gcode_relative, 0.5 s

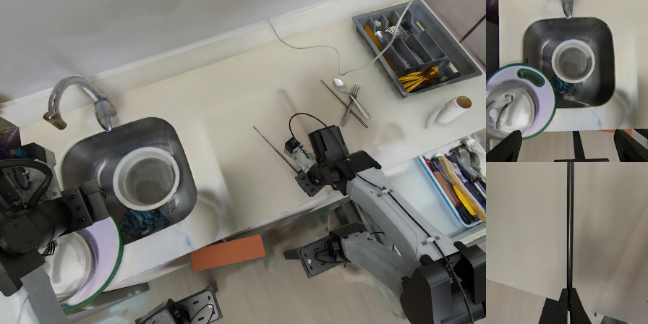R 209 -220 71, 26 10 -96, 33 -94 -1, 5. L 276 270 316, 47 0 -88, -3 -100 -2, 92. Camera 68 24 814, 32 -13 -94, -37 -93 0

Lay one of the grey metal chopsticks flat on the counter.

T1 G91 G1 X22.3 Y49.6 Z-36.2 A-0.2 B1.0 C-0.7 S0.0
